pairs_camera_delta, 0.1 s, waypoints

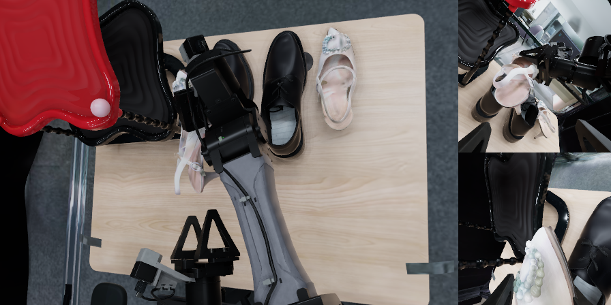R -75 -101 731, -50 -27 83, 85 -34 40, 47. L -48 114 658, -6 -97 24, 43 -24 -87, 92. Camera 867, -34 -9 -94

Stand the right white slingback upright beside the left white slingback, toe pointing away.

R: position x=-1 y=-7 z=-15 rotation rx=+1.0 ry=-1.5 rz=+0.0 grip=-43 | L: position x=-11 y=-9 z=+8 rotation rx=-1.6 ry=-1.4 rz=-2.9 grip=+1
